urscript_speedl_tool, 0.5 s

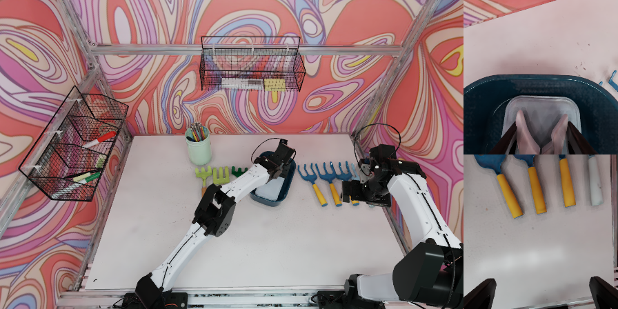R 419 723 404, 4 97 22, 99 0 -17, 96. L 200 843 637, 28 71 65, 92 1 -40, 48. Camera 899, 0 77 64, 100 0 0

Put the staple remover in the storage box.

speedl(in_tool([0.000, 0.000, 0.000, 0.00, 0.00, 0.00]), a=5) # right
rq_move(0) # right
speedl(in_tool([0.011, 0.001, -0.019, -0.01, 0.01, -0.01]), a=5) # left
rq_move(79) # left
